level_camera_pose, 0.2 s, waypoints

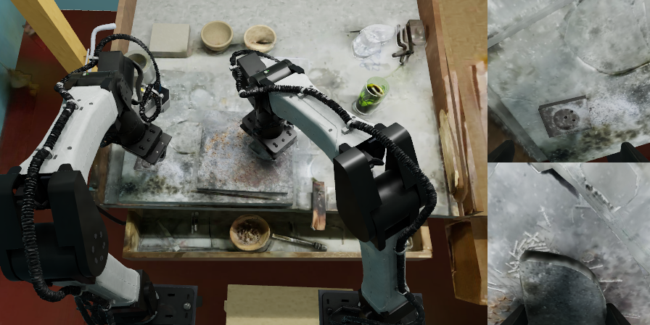R 49 747 324, 0 100 -1, 67 -1 -74, 59. L -217 715 303, 4 100 4, 89 -2 -46, 84. Camera 804, 0 94 35, 100 0 0
R512687331500600499567499426059 L446679326504600504589498454084

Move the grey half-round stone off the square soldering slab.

R522675334500600498584499446039 L454675327511599504571495429087
